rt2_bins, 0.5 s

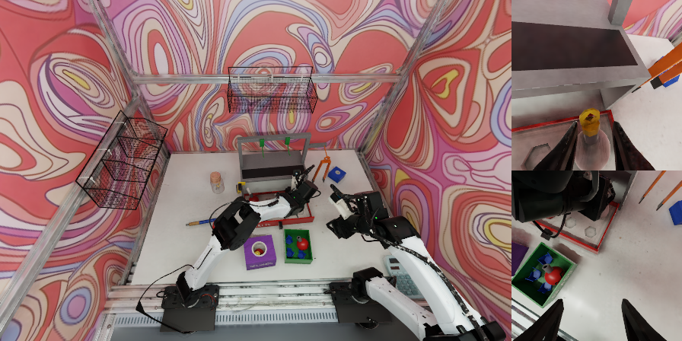R 206 -231 175, 49 27 -83, 49 -87 1, 64. L 420 -135 81, 80 -23 -56, -15 -97 18, 40. Camera -140 69 891, 64 -1 -77, -2 -100 -1

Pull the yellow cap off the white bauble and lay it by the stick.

0 128 128 128 128 128 128 83 127 128 127 128 128 128 149
